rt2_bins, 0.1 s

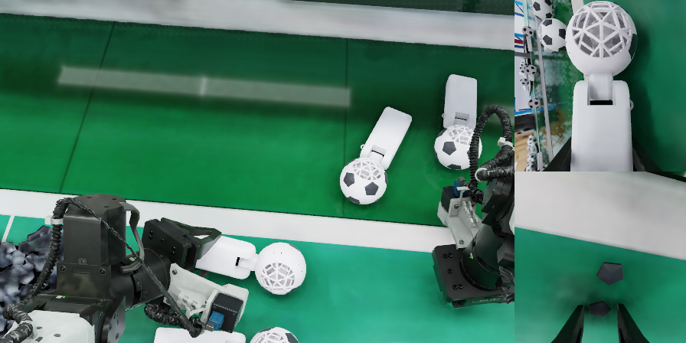R 244 -240 13, -1 0 -100, 21 -98 0, 31. L 258 84 47, 59 -56 -59, -60 18 -78, 44. Camera -20 -5 709, 52 5 -85, 10 -100 0

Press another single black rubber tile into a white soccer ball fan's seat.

0 128 128 128 126 127 128 201 128 128 128 128 128 128 255
